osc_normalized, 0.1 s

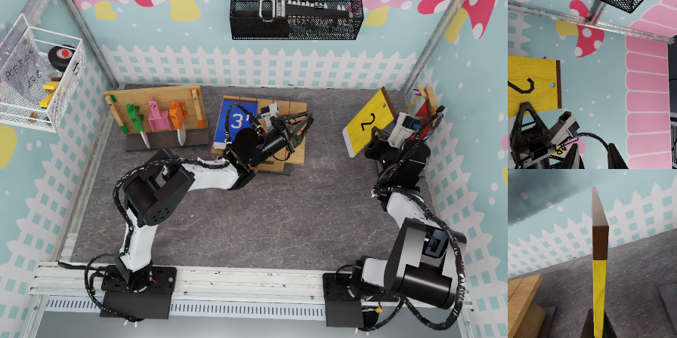R 396 -347 203, 97 14 -20, 5 -92 -38, 4. L 376 -143 278, 53 -81 26, 4 33 94, 23. Camera -139 -19 922, 48 2 -87, 4 -100 0

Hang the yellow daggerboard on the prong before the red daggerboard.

[0.003, -0.032, -0.067, -0.082, -0.010, -0.032, 1.00, 0.000, -0.001, 0.003, 0.000, 0.000, 0.000, 0.50]
